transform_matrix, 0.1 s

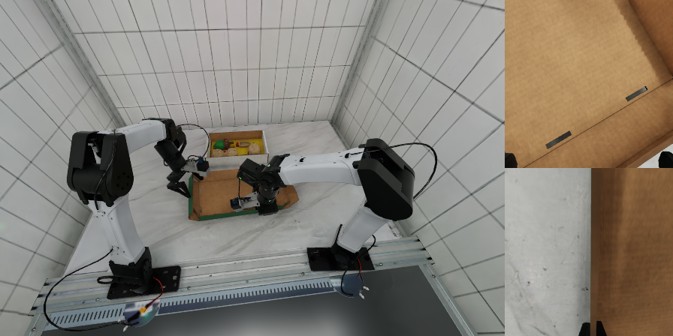R 186 -73 44, 12 9 -99, 99 8 13, 2. L 285 166 88, -32 -38 -87, -91 39 16, 92. Camera -164 -1 675, 66 -7 -75, -11 -99 0
right matrix: -0.092 0.989 0.118 0.186 0.992 0.081 0.094 -0.073 0.083 0.125 -0.989 0.044; gripper: 0.002
left matrix: -0.273 -0.908 -0.318 0.285 -0.840 0.387 -0.381 0.166 0.469 0.163 -0.868 0.088; gripper: 0.092

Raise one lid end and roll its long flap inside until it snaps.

right matrix: -0.144 0.989 0.043 0.164 0.990 0.143 0.014 -0.093 0.008 0.045 -0.999 0.037; gripper: 0.000
left matrix: -0.312 -0.917 -0.247 0.298 -0.850 0.386 -0.360 0.174 0.425 0.098 -0.900 0.092
